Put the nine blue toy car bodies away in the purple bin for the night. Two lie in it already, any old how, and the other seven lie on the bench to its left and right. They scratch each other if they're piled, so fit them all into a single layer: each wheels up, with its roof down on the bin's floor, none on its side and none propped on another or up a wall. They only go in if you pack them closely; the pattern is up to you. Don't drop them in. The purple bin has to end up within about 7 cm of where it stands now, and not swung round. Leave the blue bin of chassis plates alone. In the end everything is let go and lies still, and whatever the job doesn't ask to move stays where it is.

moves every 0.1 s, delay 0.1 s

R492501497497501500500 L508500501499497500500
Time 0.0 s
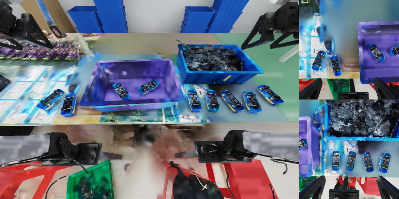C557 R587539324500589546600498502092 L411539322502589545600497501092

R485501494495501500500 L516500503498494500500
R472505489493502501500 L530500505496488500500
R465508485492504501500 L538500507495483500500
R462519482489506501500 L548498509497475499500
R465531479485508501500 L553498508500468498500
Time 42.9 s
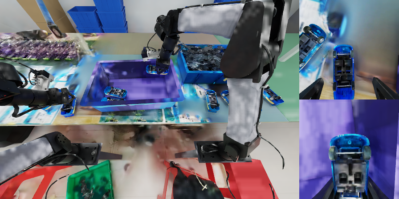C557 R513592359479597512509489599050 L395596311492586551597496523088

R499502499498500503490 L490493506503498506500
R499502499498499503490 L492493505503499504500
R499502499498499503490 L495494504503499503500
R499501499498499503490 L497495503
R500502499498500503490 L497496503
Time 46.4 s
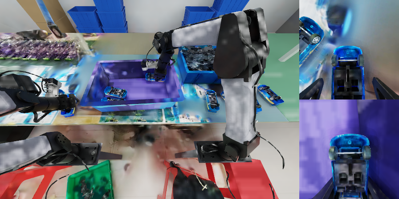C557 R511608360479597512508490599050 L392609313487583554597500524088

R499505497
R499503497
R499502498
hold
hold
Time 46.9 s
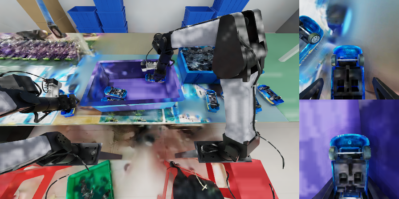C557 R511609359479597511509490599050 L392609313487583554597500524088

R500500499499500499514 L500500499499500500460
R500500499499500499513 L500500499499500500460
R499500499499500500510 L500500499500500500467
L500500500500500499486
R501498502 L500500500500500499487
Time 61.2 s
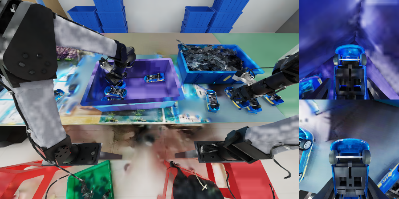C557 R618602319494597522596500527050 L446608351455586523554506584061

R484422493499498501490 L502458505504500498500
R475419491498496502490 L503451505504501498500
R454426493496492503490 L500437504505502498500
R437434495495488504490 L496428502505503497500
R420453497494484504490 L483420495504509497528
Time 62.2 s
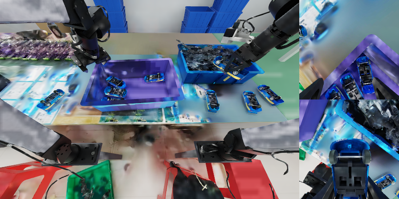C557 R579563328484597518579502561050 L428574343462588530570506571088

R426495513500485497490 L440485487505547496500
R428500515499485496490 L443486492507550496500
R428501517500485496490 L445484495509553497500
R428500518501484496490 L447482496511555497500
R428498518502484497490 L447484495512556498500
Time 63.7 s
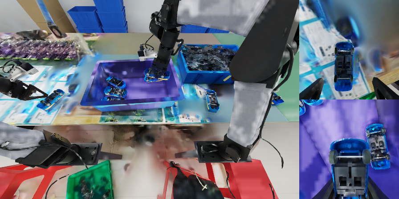C557 R510587341482598497529508595050 L367594317521592535592493462088

R499511511511498504490 L493500514510502503500
R499497511511499504490 L494494513510501502500
R500489510509499504490 L495493512509501501500
R501485508508499503490 L496493511509500500500
R503485505507499502490 L497493510508500500500
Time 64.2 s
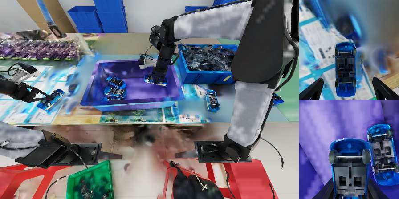C557 R509596342480598500527505596050 L366596318520591536591496459088

R503485503506500501490 L497493510508500500500
R504485502505500501490 L497494510508500500500
R504486501505500501490 L497494510508500500500
R504486501505500501490 L497494510508500500500
R504486501505500501490 L497494510508500500500
R504486501505500501490 L497494510508500500500
R504487501505500500490 L498494508507500500500
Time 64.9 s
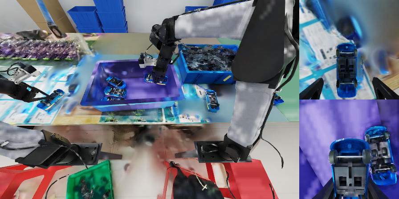C557 R509595343479598502527504596050 L365596318520591537591497459088

R504488502504500500490 L499495507506500500500
R503493503503500500490 L499495506505500500500
R503499502 L499495506505500500500
R503499502 L499495506505500500500
R503499502 L499495506505500500500
R503499502 L499495506505500500500
R503499502 L499495506505500500500
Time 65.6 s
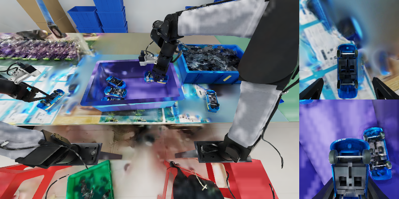C557 R509592343477597504527502596050 L365596319520590538591498459088

R503499501 L499495505504500500500
R503499501 L499496504503500500500
R502499501 L499496503
R502499501 L499497502
R502499501 L499497501
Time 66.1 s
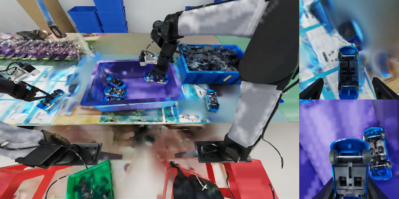C557 R510592343477597504527502596050 L365595320520589541591498459088

R502499501 L499497501
R502499501 L499497501
R501504502501500498490 L498504502502500502500
R499510503 L497510503502500502500
R498518502501500497490 L498519502
R498526501499500496490 L497524503
R498524499499500496490 L497520503
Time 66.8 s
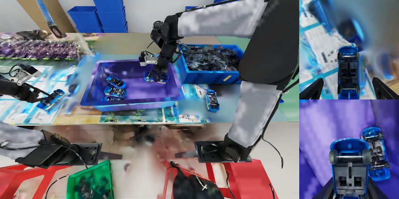C557 R510594344478597506527500596050 L365599320519589542591500459088

R498528500498500496490 L497521503
R498533499498500497490 L497518503
R498534498497500497490 L498517502
R498535498497500497490 L499515501
R497532499497500497490 L500511501
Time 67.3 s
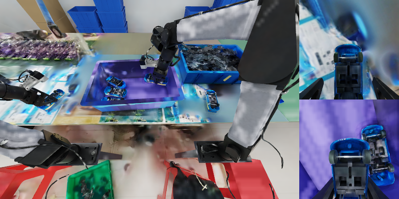C557 R510598344479597507527499596050 L365606320519589542591500459088

R497531499497500497490 L500509501500500499500
R498530498497500497490 L501509500
R499528497497500497490 L501507500
R499527496496500496490 L501505500
R500528496496500496490 L500504500
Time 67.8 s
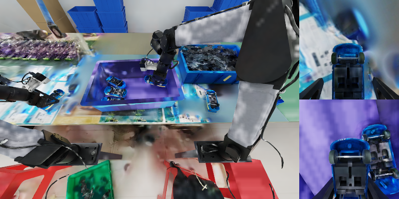C557 R510602345479597508527498596050 L366608320519588543591500459088

R500528495496500496490 L500504500
R500526495496500496490 L501504500
R499523495496500497490 L501504500
R499522496496500497490 L501504500
R499521495496500497490 L501504500
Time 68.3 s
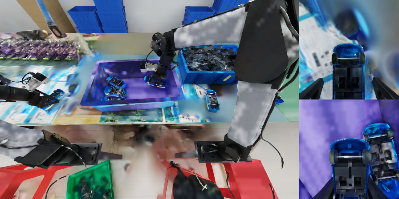C557 R510603345479597508527498596050 L365608320519588543591500459088

R500522495496500497490 L501504499
R500522494496500496490 L501503499
R500521494496500496490 L501502500
R500520495496500497490 L501502500
R499520495496500497490 L501502500
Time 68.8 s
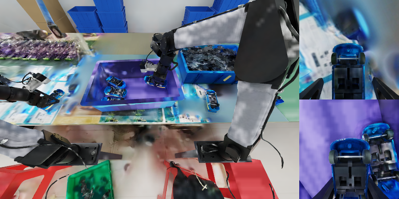C557 R510604345479597508527498596050 L365609320519588543591500459088

R499520494496500497490 L501502500
R499520494496500497490 L501502500
R499520494496500497490 L501502500
R499520495496500497490
R499520495496500497490
R499518495496500497490
R499514495497500497490
R499513495497500497490
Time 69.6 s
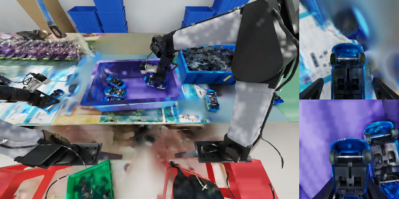C557 R510606345480598507527499596050 L366609320520588542591499459088

R499513495497500498490
R499513495497500498490
R499513495497500498490
R499513495497500498490
R499513495497500498490
R499511495497500498490
R498508496
R498503497
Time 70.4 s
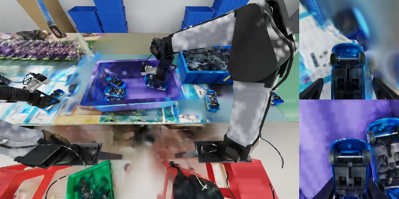C557 R511608344481598505527500596050 L366609320520588542591499459088

R498500498
R498500499
R498500499
R498504499 L500500500500500500460
R498508499 L500500500500500500460
R498507499 L500500500500500500468
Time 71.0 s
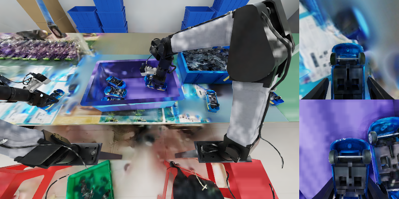C557 R510609344481598505527501596050 L366609320520588542591499459060

R499506498 L500500500500500500487
R499505498500500499514 L500500500500500500487
R499505498500500499514 L500500500500500500487
R499505498499500499511
R499503499
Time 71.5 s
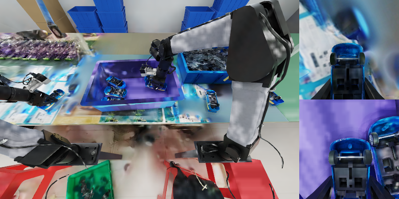C557 R510610344481598505527500596062 L366609320520588542591499459050

R499503499
R499501499
R499491499 L500493500
R499482499 L500485500
R498476500 L500474500
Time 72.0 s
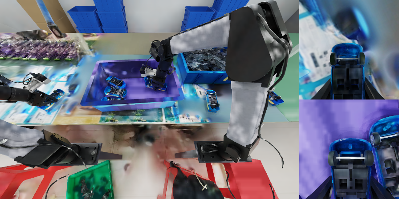C557 R510611344482598504527501596062 L366609320520588542591499459050

R498471501 L500463500
R498469500 L499448501
R499468498 L499436501
R500459497 L504425500501502502490
R500451497 L511420497500504501490
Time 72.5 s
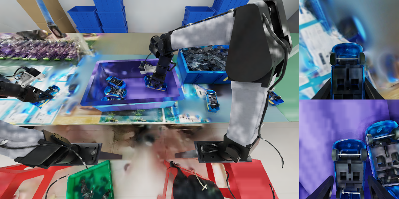C557 R510606344482598504527501596062 L365599321520588542591499459050

R505437496501502501500 L525421495499508500490
R510426494501504501500 L538423492499512499490
R529418489501509501516 L558433491498518499490
R546414487500515501516 L570441490499522499490
R568428481499521500508 L579456489499525499490
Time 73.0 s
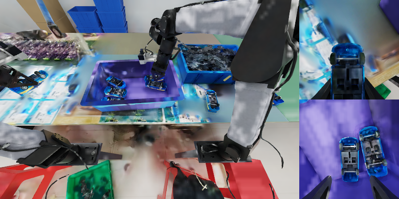C557 R511588344481598505529501596073 L372576322523588540586500449050

R582443482498527500500 L580465488499527499490
R589465477497529500500 L580475488500528499490
R590481474496530500500 L580484487499528499490
R587490475497529500500 L579490485499527499490
R584490478498529501500 L577491486499527499490
